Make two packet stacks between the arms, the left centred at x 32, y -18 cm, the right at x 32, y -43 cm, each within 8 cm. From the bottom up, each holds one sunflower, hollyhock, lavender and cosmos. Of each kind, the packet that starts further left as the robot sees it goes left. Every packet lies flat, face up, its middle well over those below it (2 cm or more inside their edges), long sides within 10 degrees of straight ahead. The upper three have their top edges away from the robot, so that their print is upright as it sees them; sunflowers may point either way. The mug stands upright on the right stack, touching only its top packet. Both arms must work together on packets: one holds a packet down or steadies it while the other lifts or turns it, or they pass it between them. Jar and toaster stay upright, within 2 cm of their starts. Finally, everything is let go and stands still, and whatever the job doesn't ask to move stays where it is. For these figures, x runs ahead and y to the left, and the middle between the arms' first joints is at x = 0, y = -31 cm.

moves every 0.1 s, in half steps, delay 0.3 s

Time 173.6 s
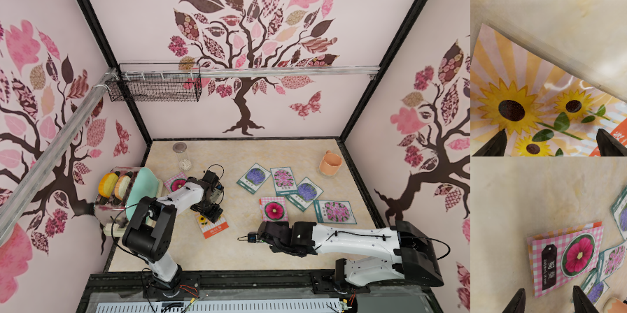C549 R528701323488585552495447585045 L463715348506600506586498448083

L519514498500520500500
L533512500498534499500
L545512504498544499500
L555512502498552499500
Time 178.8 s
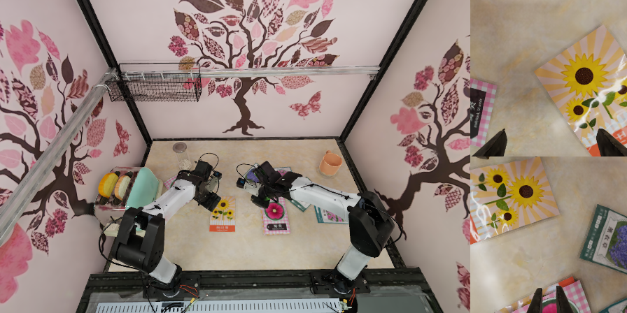C549 R507695357460588525532488594014 L461701359513596526585503447083

R443504564475512534495 L451502532517460497500
R441504567472512535495 L450502534517458497500
R446504563475512534500 L452504530517462497500
R445508564475512534500 L449504533517460497500
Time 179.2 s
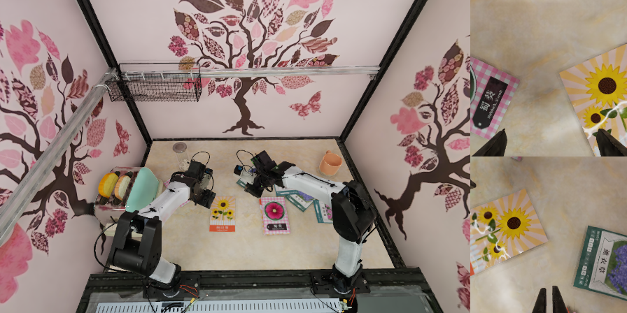C549 R500696367449584519539503592004 L455701362510593534593503463083

R445510564472512535500 L447504532520458496500
R446506561475510534500 L450502531517460497500
R447514563475512534500 L447502532519460498500
R449520564472514535500 L446502534520458496500
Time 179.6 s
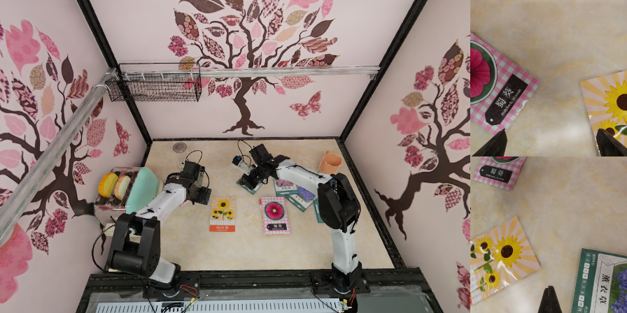C549 R493697378439578514544519588000 L450701366507591540598502479083

R449518560475512534500 L450504531519460498500
R464512538482508524500 L444506533519456498505
R479504516488502516500 L438506537521452497505
R485492508494500513500 L428510539522446495500
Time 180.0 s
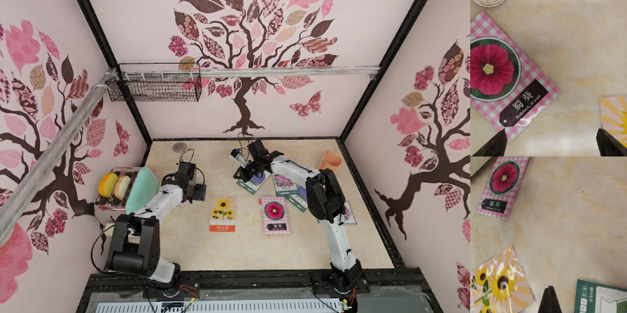C549 R487700388430570510547535581000 L444701369502589546600500496083

R487492509497498510500 L425516540522442495500
R489496510498498508500 L425520540522442495500
R489498508498500508500 L426524538522440495500
R491502509498500508500 L425528537522440495500
